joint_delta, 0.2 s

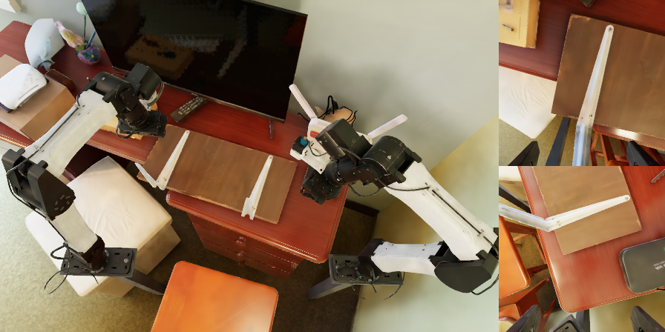R joints 47 71 83 -79 -4 -5, 167 -203 264, 21 34 -92, 80 -61 -4, 76. L joints -27 101 102 -79 -7 -23, 335 252 213, 23 1 -97, -6 -100 -3, 76. Camera -163 -42 962, 47 0 -88, 3 -100 1

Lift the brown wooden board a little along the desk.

R610556497567513510499 L469342356529528593501
